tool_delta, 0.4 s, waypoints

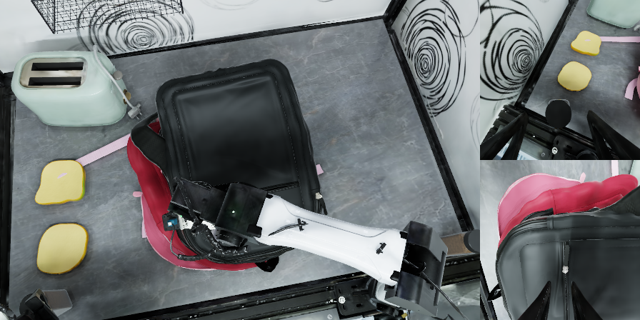R -35 740 150, -13 95 29, -16 -31 94, 32. L -414 723 -46, -38 73 57, 84 1 55, 79. Camera 894, 0 95 33, 100 0 0

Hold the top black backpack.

R501500500500500501499 L502499498501500499501
